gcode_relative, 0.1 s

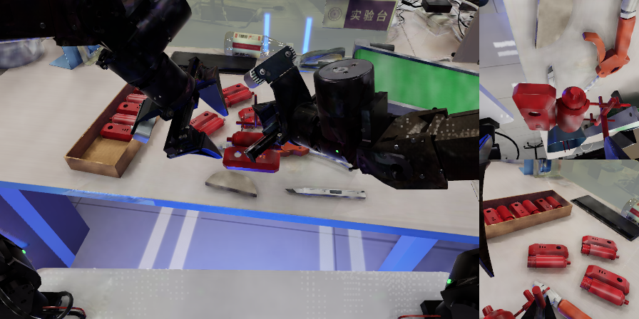R 269 -29 170, 74 60 -32, 67 -73 17, 4. L 223 34 163, 11 -53 -84, 97 -12 20, 79. Camera -143 -15 491, 69 3 -73, 2 -100 -2

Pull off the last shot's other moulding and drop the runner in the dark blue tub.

T1 G91 G1 X0.0 Y0.0 Z0.0 A0.0 B0.0 C0.0 S0.0
T2 G91 G1 X-0.3 Y0.2 Z-0.5 A0.1 B0.2 C0.1 S80.0
